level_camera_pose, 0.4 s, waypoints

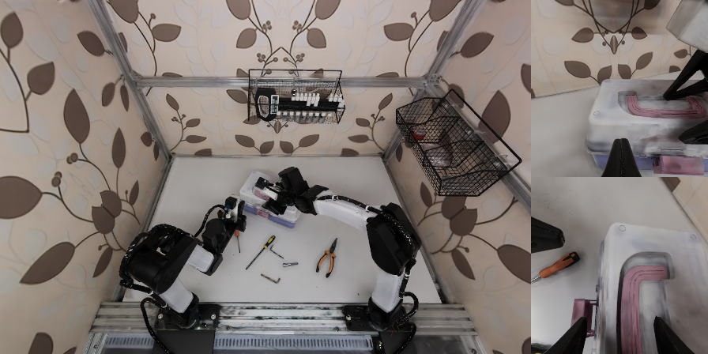R 3 744 504, -59 68 43, 42 -19 89, 61. L -94 733 474, 39 8 92, 92 2 -39, 0. Camera 885, -1 77 64, 100 1 0
R501686376441568543542481589061 L477683368539508592592502461000

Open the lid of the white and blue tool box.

R501691376442570542541482589059 L477685368540511591591500460000
